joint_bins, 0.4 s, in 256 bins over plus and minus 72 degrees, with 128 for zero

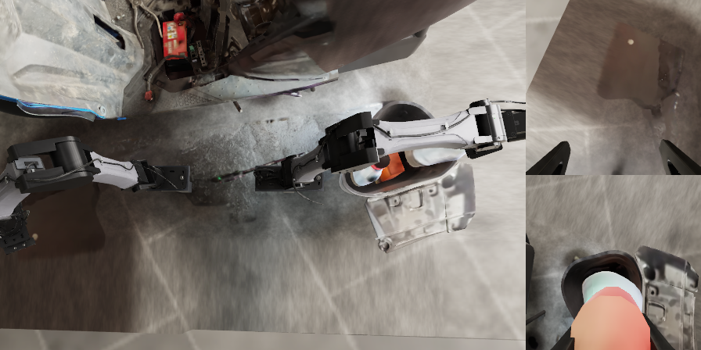R joints -83 109 105 -59 -8 -10, 87 -665 522, 20 -41 -89, -94 -35 -5, 45. L joints 115 92 67 -38 1 -1, -164 560 442, -19 40 -90, 91 42 0, 84. Camera -122 -204 1362, 13 7 -99, 1 -100 -7

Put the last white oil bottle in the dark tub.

128 127 95 160 128 128 0 128 128 128 128 128 128 236
